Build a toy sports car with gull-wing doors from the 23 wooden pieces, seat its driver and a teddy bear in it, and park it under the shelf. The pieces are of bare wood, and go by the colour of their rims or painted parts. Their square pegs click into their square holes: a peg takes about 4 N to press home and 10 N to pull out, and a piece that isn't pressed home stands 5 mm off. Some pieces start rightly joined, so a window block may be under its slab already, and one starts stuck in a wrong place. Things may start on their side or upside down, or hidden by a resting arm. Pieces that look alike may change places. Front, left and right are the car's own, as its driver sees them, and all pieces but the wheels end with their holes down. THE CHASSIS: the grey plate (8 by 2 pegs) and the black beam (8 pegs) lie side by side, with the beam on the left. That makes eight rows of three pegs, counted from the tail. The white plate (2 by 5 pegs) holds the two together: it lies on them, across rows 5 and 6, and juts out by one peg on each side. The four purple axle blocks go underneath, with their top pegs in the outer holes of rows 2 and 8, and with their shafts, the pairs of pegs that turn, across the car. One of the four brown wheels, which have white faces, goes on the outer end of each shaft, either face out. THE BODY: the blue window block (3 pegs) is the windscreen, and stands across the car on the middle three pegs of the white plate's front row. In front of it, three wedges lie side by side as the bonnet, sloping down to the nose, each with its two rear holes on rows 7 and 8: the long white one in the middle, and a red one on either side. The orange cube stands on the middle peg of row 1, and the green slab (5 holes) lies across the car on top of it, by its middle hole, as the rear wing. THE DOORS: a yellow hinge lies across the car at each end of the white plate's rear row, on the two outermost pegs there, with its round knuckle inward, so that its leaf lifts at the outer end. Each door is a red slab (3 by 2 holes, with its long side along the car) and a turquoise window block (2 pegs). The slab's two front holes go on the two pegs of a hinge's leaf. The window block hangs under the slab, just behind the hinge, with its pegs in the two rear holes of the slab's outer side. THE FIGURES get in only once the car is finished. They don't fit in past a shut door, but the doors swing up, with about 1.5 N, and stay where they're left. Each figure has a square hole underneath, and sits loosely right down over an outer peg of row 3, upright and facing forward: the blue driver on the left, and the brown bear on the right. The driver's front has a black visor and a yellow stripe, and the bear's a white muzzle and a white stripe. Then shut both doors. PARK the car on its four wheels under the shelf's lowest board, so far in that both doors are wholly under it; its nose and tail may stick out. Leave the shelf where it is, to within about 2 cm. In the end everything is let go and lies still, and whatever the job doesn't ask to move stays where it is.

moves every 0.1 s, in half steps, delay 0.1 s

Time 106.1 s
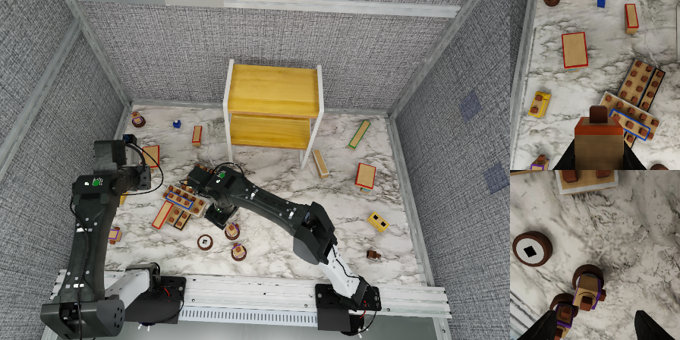C562 R486722327496600504557499582067 L423691347499582557600499504031

R632452569521512511500
R634460565525518509500
R638462566528524506500
R642464562530534502500
R646466560532540498500
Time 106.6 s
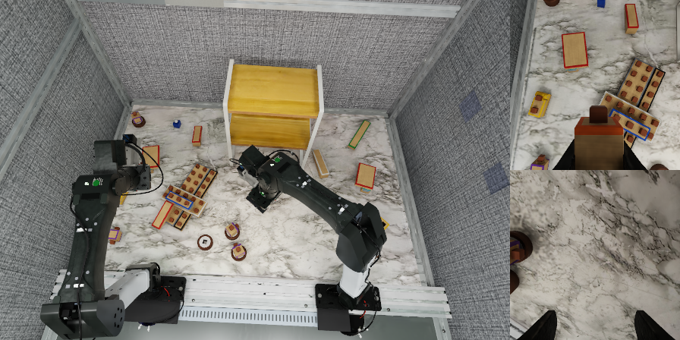C562 R517716339496599514569493572067 L423691347499582557600499504031

R649468556534550496500
R653468554534558492500
R655462550536568490500
R657458549537576488500
R661456549539582488500
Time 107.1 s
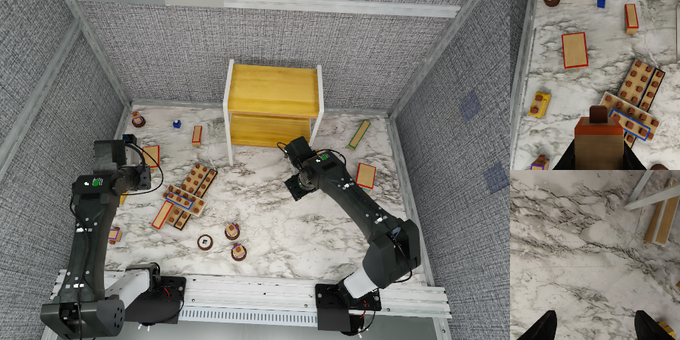C562 R548712348510595529588479542067 L423691347499582557600499504031

R663454549541588488500
R658458565545588489500
R651460580548586491500
R632474609548576497500
R614486636548566501500
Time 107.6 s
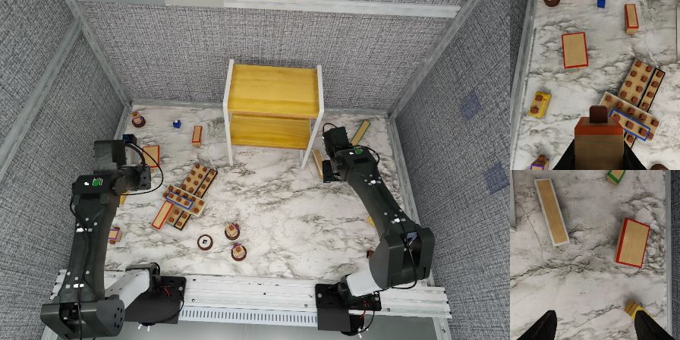C562 R580707358535587536594469485067 L423691347499582557600499504031

R591502659546550507500
R573510668547536509500
R564518671547526511500
R556526671545518514500
R555538667545514516500
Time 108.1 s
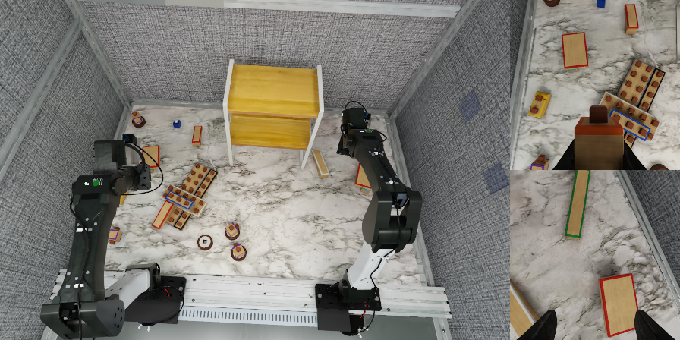C562 R598715386543581541586477454067 L423691347499582557600499504031

R557544665545510516500
R558548649541508514500
R558546637541508514500
R544536608535504510500
R533530584528502506500
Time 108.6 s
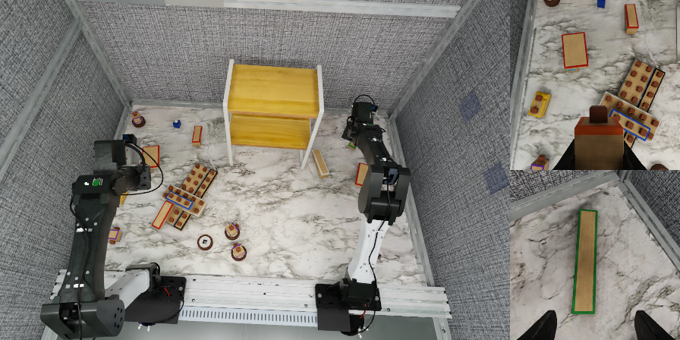C562 R610730411541576550583491445067 L423691347499582557600499504031

R517512561522500505500
R509500550520500503500
R506488538518500503500
R506482530516500501500
R505482526514502501500
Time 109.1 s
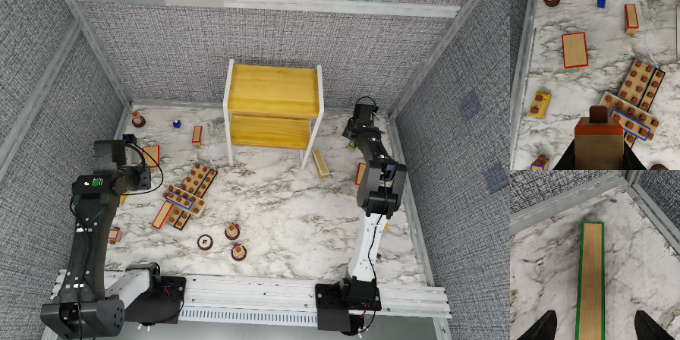C562 R613736417540574554583496445067 L423691347499582557600499504031

R505484524512502501500
R505486522512502501500
R505486522510502501500
R505488520510502501500
R505490520510502501500
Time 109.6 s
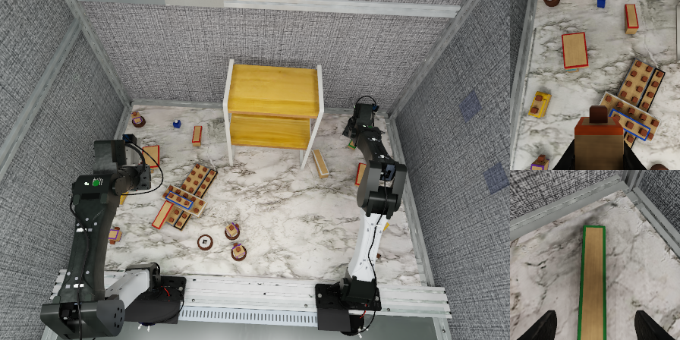C562 R613735418540573555583497445067 L423691347499582557600499504031

R505492518510502501500
R505492518510502501500
R505492518510502501500
R505492516508502502500
R505492516508502502500
R505492516508502502500
R505492514508502502500
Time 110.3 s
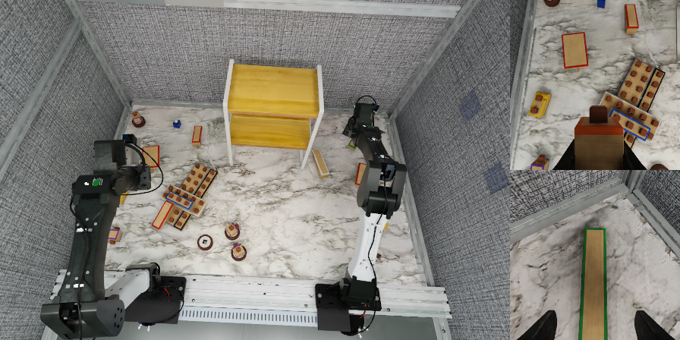C562 R613735419540573556583497445067 L423691347499582557600499504031

R505492514508502502500
R505492514508502502500
R505492514508502502500
R505492514508502502500
R503494512506500502500
R503494510
R501494510
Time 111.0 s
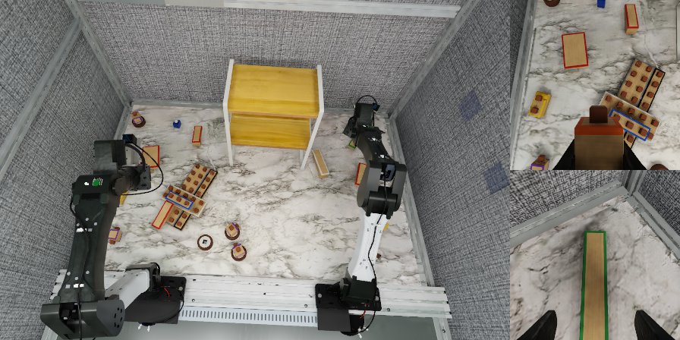C562 R613735419540572557583498444067 L423691347499582557600499504031

R503494510
R501494510
R502494508
R502496508
R502496508
R507506514504502502486
R511516517504502502486
R517530523504502502493
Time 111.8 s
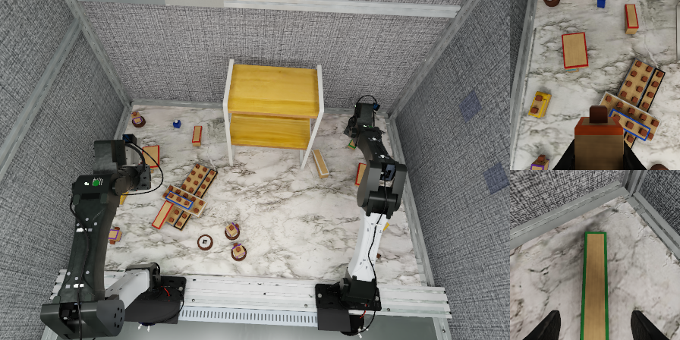C562 R614735420540572557583499444057 L423691347499582557600499504031

R521540525
R520540527
R516534527
R509522524
R505510522
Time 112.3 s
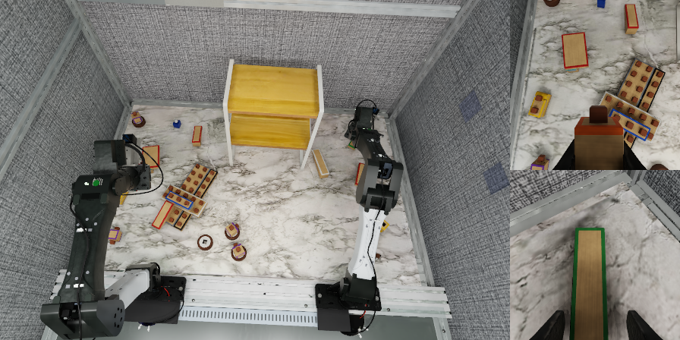C562 R617745423540573555582499443053 L423691347499582557600499504031

R505498518506500500500
R503492516506500500500
R503492514
R503494510
R502496508
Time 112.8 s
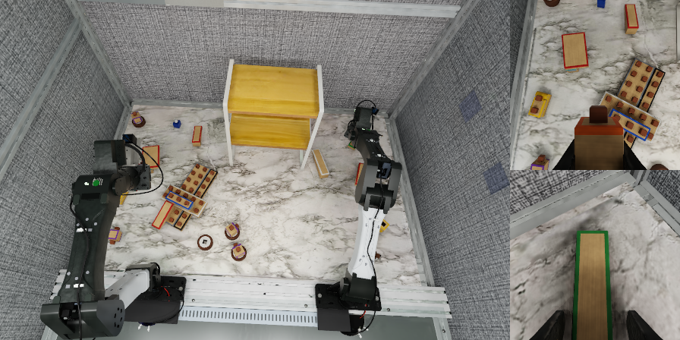C562 R617746424540572556582499443053 L423691347499582557600499504031

R502498506
R502498506
R502498508
R502498506
R502498508
R502498506
R502498506
R502498506
R502498506
R502498506
R502498506
R502498506
R500498504
R500498504
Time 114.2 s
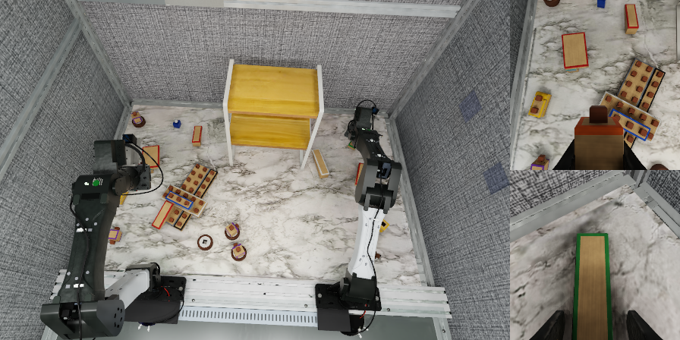C562 R618746425540572557582500443053 L423691347499582557600499504031

R500498502
R500498502
R498498502
R500498502
R500498502500500500460
R498498502500500500460
R498498502500500500466
R498500500500500500470
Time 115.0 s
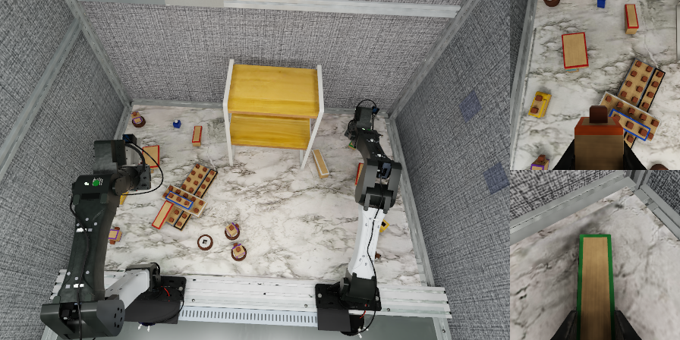C562 R618745425540571557582500443031 L423691347499582557600499504031

R500498500500500500470
R500498500500500500470
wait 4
R500484500 L510504499504506504490
R502470500 L522506501508512506490
R502430500 L552516499521532513490
R504392500 L582526497533548520490
R480370457488476507490 L613534488550566527490
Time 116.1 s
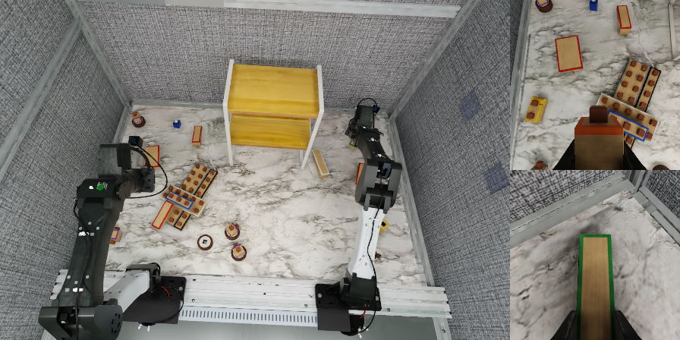C562 R618743425540572557582500443031 L428693346501580560600502495031

R455356414477450515490 L631530487566576528490
R429362370469430522490 L643528484576580526490
R414370355471420526490 L649522486583578519490
R397400343476416529490 L658510489581566510490
R385428338478416533490 L662498489576556502490
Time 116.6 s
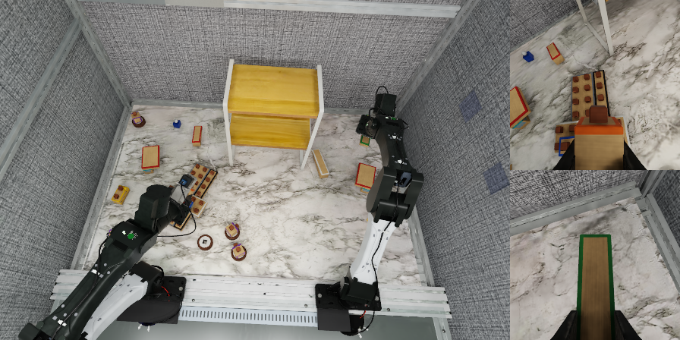C562 R612718410516581556595503468031 L456707337530559575580527447031

R379444332482418535490 L664480495564538492490
R377440333490422537490 L662478497553524485490
R375432333500426540490 L656482491541510480490
R373426335506428542490 L647488482533504474490
R367426337514432543490 L628484469528498470490
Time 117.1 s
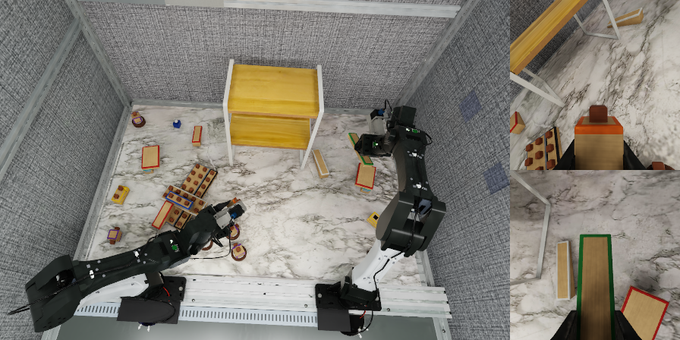C562 R594707380476585548597522510031 L491716331553542574557547433031

R361428341519434545490 L620476463522496467490
R355434342523438549490 L593436481518492465490
R353434346527440551490 L568408498512490467490
R346444352529444552490 L537410512509488473490
R338452359533444554490 L519440509505492484490
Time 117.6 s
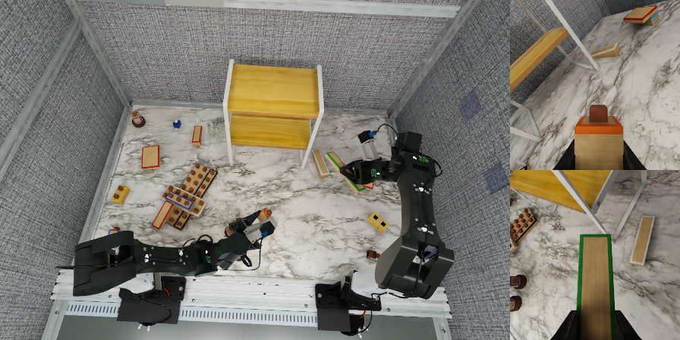C562 R572697352442570543580539545031 L513713324558529576560548436031

R323472386529446548490 L502476504502494494490
R317488416527448545490 L496492498
R329492447520458539490 L496492498
R346492466514468535490 L498490498
R379480479512480531490 L500488496
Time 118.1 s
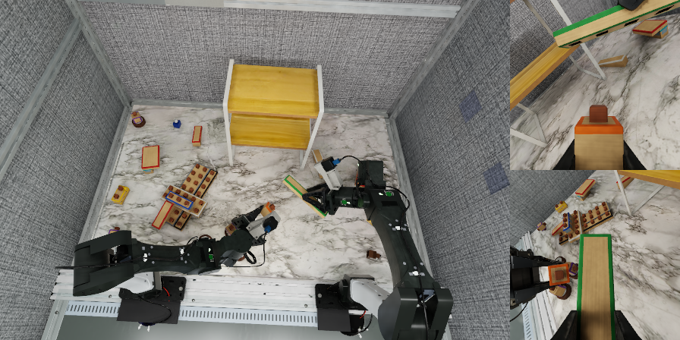C562 R539698333417549526551547572031 L514710326557526578563548438031

R403472479510486528490 L500488496500500494490
R439470483507492524490 L500488496500500494490
R461472486507496518490 L500488498500500494490
R479480489505498512490 L500488498500500494490
R487486487502498508490 L500488496500500494490
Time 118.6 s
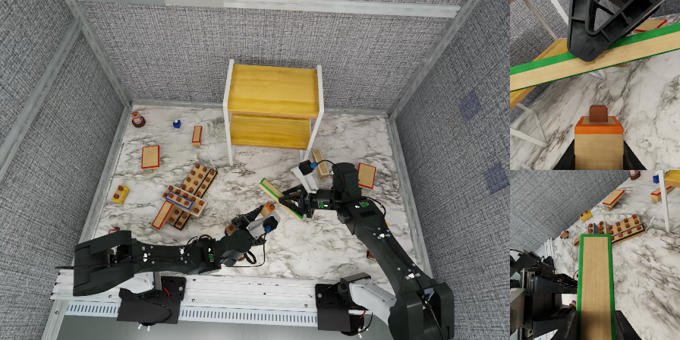C562 R524696331410537521538550577031 L514710326557526578563548438031

R493492486 L502488496500500494490
R495496484 L502488496500500494490
R497498482 L500488496
R497500482 L500488496
R497500480 L500488496
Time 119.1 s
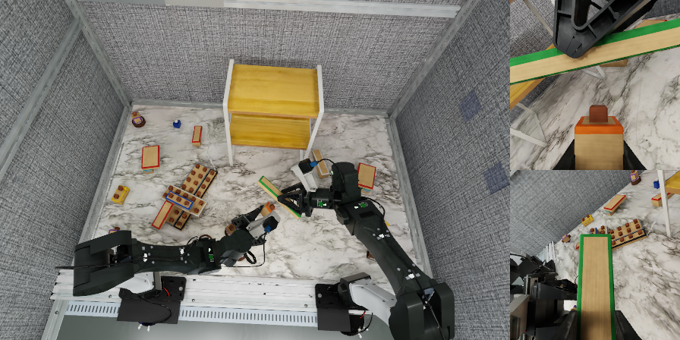C562 R523695331409535521538551577031 L514710326557526578563547438031

R497500480 L500488496
R497500480 L500488496
R497498482 L500488498
R497498482 L500490498
R495498484 L500494498
R495500486
R495500486
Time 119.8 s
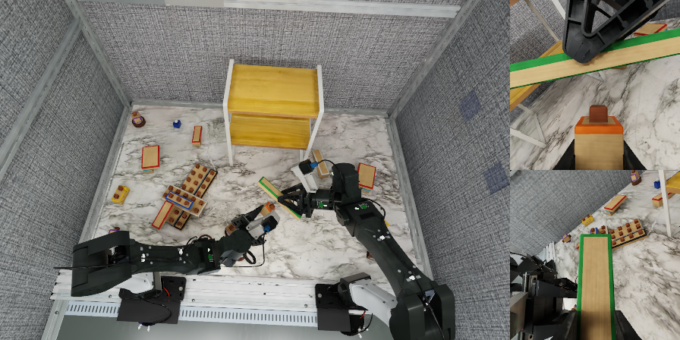C562 R523695330409535521538551577031 L514708326557526578564546438031

R497500488
R497500488
R497498488
R497498490
R497498490
R498500492
R498500492
R497500490
R498500492
R498500492
R498500492
R498500492
R498500492
R498498492
R498498494
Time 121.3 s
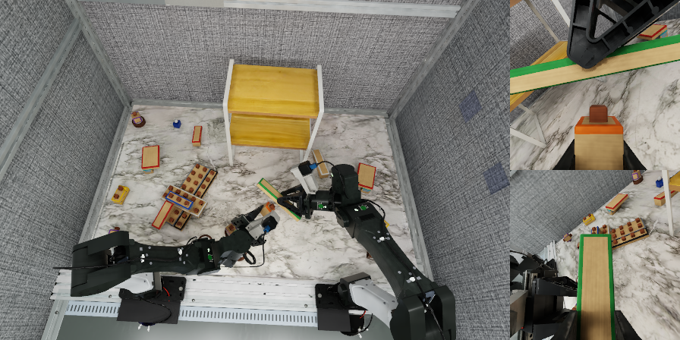C562 R523695330409535521537551578031 L514708325557525578564546438031

R500498496
R500498496
hold
L508496504
L523488509
L529482510502502500490
L525490511
